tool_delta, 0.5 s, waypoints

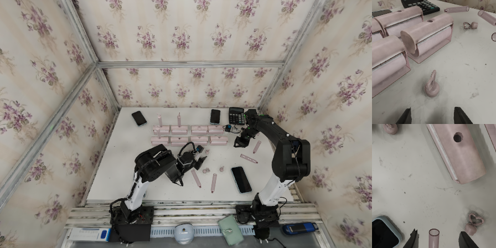R 309 770 488, -24 96 10, 45 2 89, 43. L 111 841 448, 69 34 64, 68 1 -74, 44. Camera 875, 1 77 63, 100 -1 0

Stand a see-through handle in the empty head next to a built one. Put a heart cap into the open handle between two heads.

R413492511499466502499 L500500500500500500499
